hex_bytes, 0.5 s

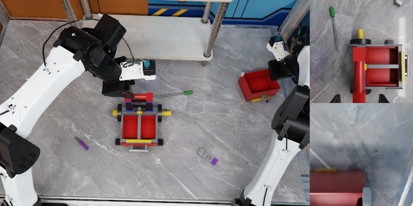R 449 841 525, -6 97 25, 97 0 24, 3. L -53 686 374, 47 88 0, -1 1 -100, 43. Camera 890, 2 90 43, 100 -2 0

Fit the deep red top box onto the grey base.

83F7E667B7DE8017F8FFF69698F6858589C57908B1
